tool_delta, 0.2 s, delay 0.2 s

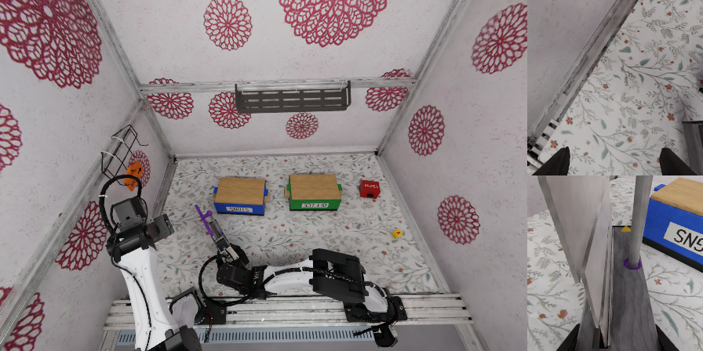R -167 811 306, -50 40 77, 83 -4 56, 49. L -376 659 317, -30 82 49, 86 0 52, 72. Camera 888, -2 77 64, 100 3 0

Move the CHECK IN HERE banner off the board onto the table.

R499499503497510507457 L500500500500500500499
